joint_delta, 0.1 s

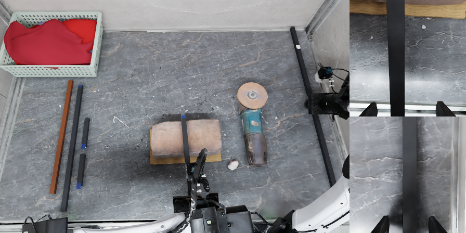R joints -29 118 76 -25 -8 -29, 415 -509 19, 41 -6 -91, 1 -100 7, 44. L joints -83 113 89 -65 -19 -88, 97 -69 93, 33 -1 -95, 7 -100 4, 65. Camera 71 -14 781, 37 -1 -93, -2 -100 0

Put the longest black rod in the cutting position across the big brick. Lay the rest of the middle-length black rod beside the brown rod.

R500500500500500500501 L493505498480493493501
